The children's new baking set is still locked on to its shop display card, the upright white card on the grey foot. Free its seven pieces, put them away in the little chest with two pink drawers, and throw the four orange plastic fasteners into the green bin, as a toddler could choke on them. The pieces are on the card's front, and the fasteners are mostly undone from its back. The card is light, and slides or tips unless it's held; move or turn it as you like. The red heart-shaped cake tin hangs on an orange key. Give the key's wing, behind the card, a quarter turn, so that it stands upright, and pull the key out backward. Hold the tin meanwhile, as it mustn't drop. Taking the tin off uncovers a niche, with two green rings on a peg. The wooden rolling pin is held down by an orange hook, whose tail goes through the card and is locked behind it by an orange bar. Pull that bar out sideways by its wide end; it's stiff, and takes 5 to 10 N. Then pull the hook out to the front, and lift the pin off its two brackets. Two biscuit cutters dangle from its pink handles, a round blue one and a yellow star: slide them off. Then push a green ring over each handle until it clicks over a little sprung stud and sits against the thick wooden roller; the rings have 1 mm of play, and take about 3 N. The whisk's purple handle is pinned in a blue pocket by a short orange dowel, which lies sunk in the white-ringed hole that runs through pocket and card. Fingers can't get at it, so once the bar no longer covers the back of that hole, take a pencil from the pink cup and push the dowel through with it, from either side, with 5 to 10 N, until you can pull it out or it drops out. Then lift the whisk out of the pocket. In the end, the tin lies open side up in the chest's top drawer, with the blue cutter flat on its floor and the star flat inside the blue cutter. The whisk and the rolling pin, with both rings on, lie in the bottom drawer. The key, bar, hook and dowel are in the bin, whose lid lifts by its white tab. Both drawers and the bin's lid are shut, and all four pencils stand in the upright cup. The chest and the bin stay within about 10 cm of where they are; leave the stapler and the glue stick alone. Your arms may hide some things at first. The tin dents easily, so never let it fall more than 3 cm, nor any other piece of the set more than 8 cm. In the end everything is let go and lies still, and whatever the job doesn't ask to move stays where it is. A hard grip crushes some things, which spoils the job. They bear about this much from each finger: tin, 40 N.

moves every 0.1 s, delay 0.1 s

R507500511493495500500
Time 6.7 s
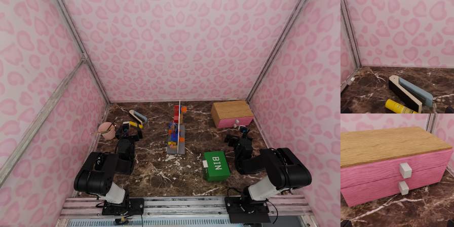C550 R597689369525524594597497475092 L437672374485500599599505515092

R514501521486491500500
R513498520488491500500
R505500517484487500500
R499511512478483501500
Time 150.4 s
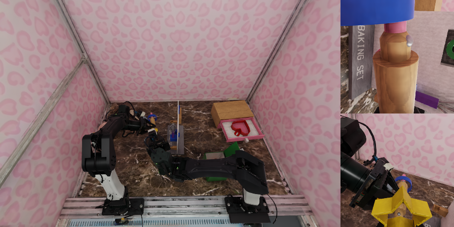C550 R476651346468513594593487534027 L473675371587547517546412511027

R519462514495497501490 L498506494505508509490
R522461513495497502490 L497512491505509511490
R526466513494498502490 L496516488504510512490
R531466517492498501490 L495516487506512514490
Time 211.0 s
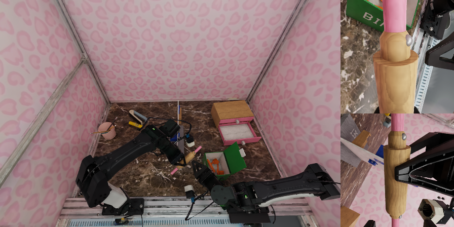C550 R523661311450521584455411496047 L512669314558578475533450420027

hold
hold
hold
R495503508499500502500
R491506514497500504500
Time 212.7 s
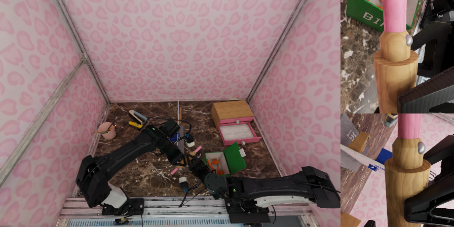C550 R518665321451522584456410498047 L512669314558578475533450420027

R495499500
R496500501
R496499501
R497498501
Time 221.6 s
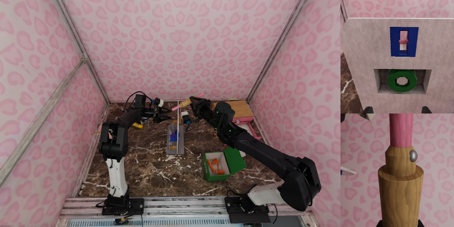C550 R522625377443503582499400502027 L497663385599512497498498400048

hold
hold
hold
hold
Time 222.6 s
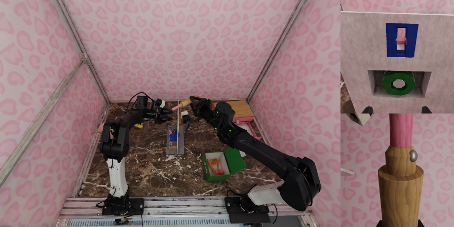C550 R521624377443502582499400501027 L500664383599512495496496400048

L511499500
L509500501502498501500
L509501501502498501500
L510500501502498502500
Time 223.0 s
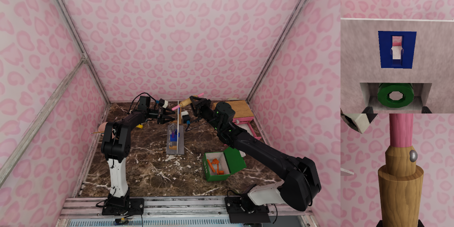C550 R521624377443502582499400501027 L503664383599511494494496400048

L508498502503498502500
L505498502503498501500
L502498503503498501500
L501498503503498501500
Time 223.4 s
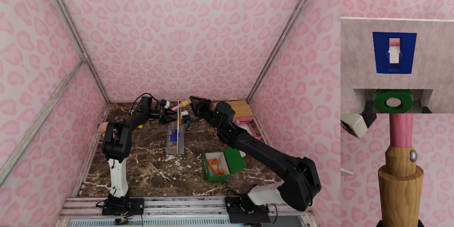C550 R521624377443502582499400501027 L505665382599511493494495400048

L501499503503498501500
L501499503503498501500
L501499502503498501500
hold
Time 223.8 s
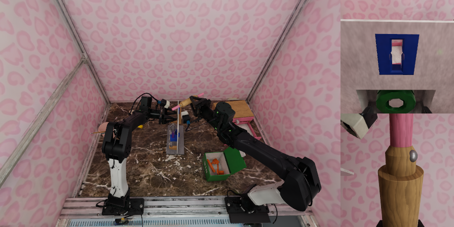C550 R521624377443502582499400501027 L505665383599512494495497400048

hold
L501497499
L501496499
L500496499
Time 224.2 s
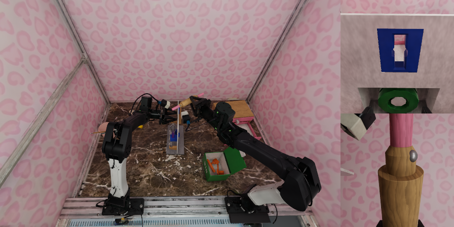C550 R521624377443502582499400501027 L505665383599513496496498400048

L500496499
L499496499
L499496499
L499496499
L500497499
L500497499
hold
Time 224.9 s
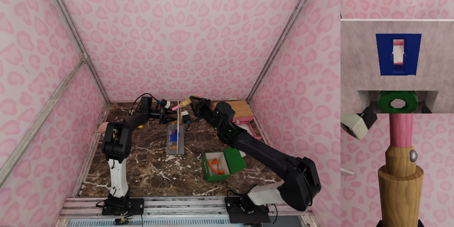C550 R521624377443502582499400501027 L505665383599513496496498400048

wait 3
L503501500
L506501499
L509501499
L509501500
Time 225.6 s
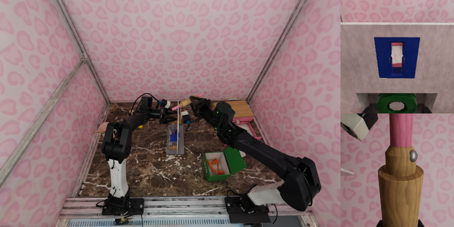C550 R521624377443502582499400501027 L506664383599512495496498400048

L505500502
L502500503
L500501503
L500501503
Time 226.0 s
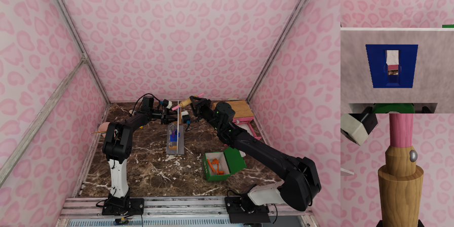C550 R521624377443502582499400501027 L508664382599512495495498400048

L500501503
L500501502
L500501502
hold
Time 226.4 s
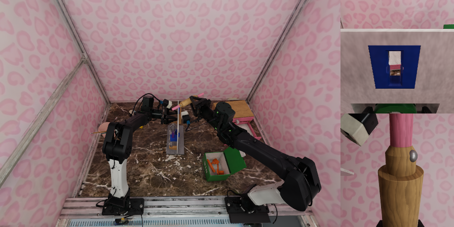C550 R521624377443502582499400501027 L508664383599512495496498400048

hold
hold
L500501501499500500480
L500501501499500500480
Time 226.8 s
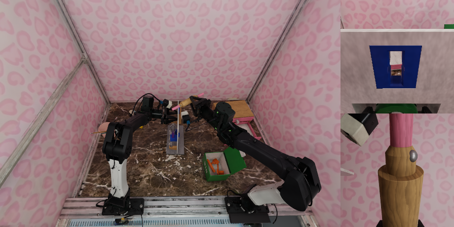C550 R521624377443502582499400501027 L508664383599512496496498400043

L500501500499500500489
L500501501500500500491
L500501500500500500491
L500501500500500500491
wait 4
L492500501
L484499501
L473499500
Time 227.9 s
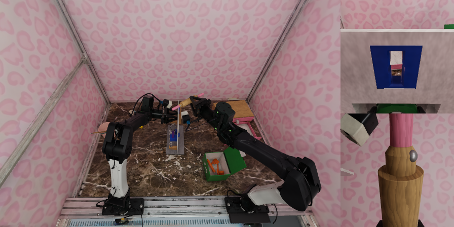C550 R521624377443502582499400501027 L508664383599513496496498400037

L462498500
L463493497493499501490
L472487491488498501490
L483483483480496500490
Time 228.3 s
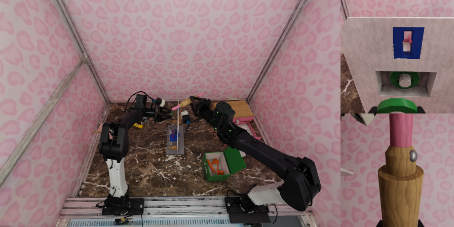C550 R521624377443502582499400501027 L497663385599515500500497400037

L489475480477494500490
L490464478476492499490
L490460481476490499490
L488462483475488498490
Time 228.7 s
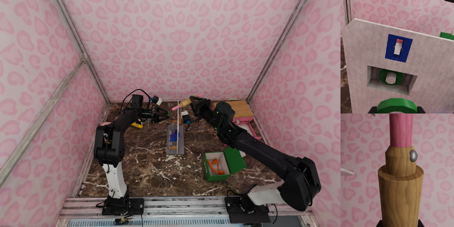C550 R521624377443502582499400501027 L494658380599516502506477403037

L488466485474487498490
L489467484473487496490
L490467483474487495490
L491467482474487494490
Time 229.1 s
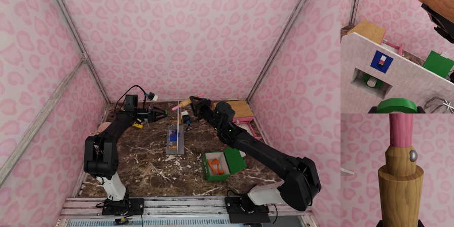C550 R521624377443502582499400501027 L491648374598515510516453413037

L491466482475487494490
L492468482476487493490
L493470481476487492490
L494474481475487491490
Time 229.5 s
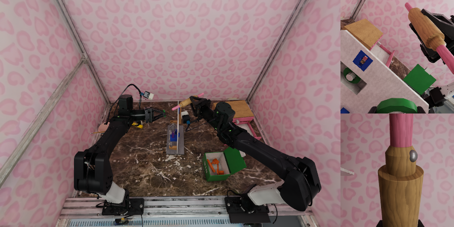C550 R521624377443502582499400501027 L489638366597513518522433430037

L495475483475487490490
L497476484476487489490
L498478484477488488490
L499480485477488487490
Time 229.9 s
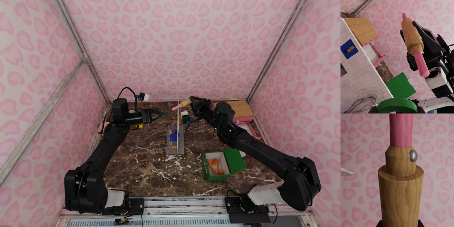C550 R521624377443502582499400501027 L487632360596510527523416451037

L500481486478489487490
L501482488478489486490
L501483490478488486490
L502487492478488485490
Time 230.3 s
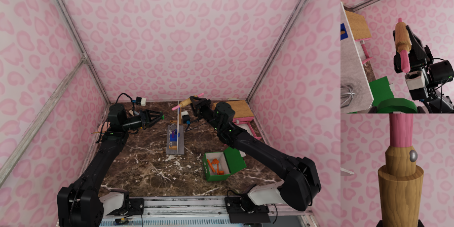C550 R521624377443502582499400501027 L487627354594506534516405474037

L501488494478488485490
L504491501484490488490
L506493506490492492490
L507495509494494495490
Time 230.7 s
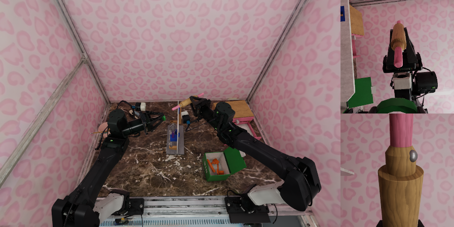C550 R521624377443502582499400501027 L489625351591503541505400495037

L507496510497495496490
L507497511498496497490
L507496511499496498490
L507494509500497498490
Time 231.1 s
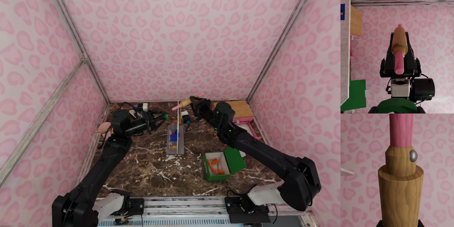C550 R521624377443502582499400501027 L492625353590503544502400502037

L505492508501497498490
L503490506503498498490
L501488505504498498490
L501488504504498499490
